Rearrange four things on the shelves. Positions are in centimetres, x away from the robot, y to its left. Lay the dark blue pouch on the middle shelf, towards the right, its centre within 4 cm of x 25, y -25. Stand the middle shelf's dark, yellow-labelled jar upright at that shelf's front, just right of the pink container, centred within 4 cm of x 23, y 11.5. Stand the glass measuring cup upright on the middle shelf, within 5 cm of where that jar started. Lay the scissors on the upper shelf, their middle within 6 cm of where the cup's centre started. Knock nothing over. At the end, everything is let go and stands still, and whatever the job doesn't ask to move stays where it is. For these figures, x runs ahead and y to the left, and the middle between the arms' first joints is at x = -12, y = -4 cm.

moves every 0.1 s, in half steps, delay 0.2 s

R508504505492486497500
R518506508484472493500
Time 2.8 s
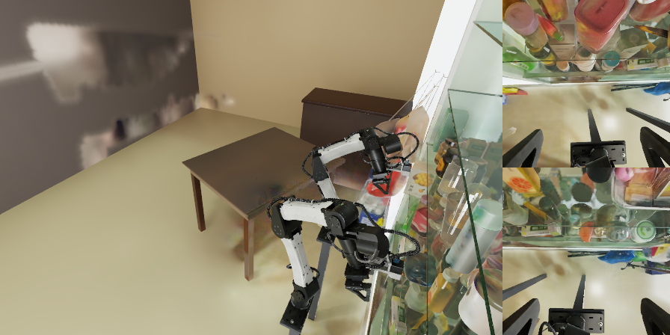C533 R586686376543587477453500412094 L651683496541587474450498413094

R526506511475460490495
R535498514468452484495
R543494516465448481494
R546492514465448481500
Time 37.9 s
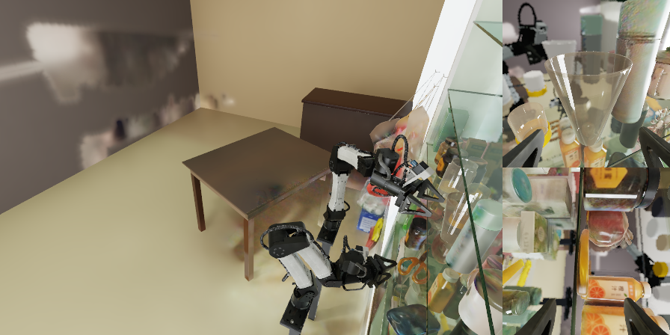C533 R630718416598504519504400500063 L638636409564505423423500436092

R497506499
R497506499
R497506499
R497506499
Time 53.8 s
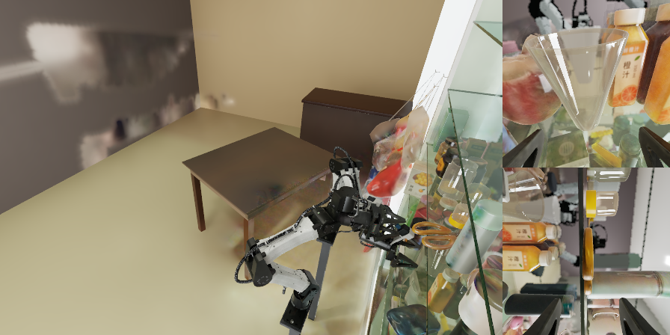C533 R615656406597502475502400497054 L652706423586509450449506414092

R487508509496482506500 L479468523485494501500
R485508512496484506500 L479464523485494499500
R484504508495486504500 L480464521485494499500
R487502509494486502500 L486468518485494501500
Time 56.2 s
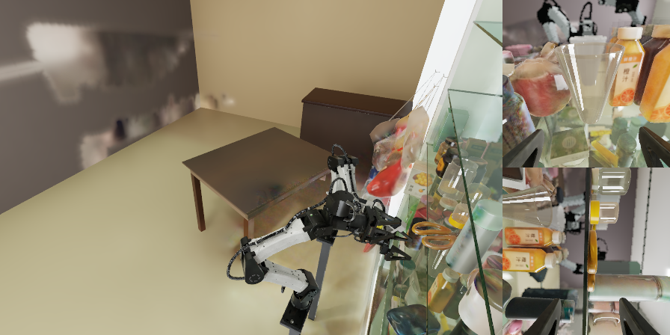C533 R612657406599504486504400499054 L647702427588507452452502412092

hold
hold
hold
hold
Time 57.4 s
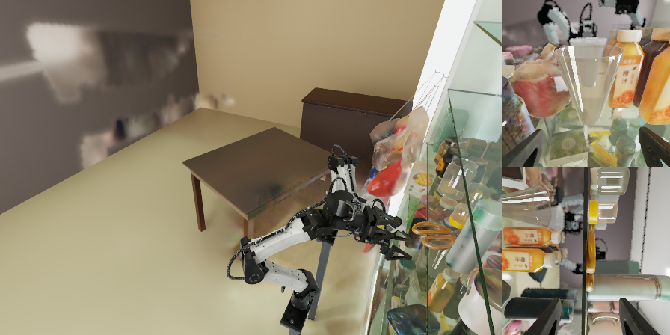C533 R611656406599504486504400499054 L647701427588506452452501412092

hold
hold
hold
hold
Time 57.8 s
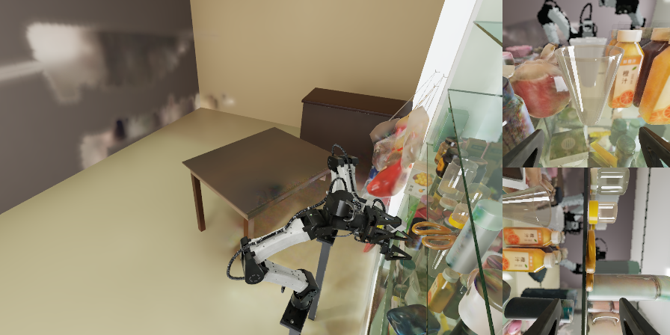C533 R611656406599504486504400499054 L647701427588506452452501412092

done
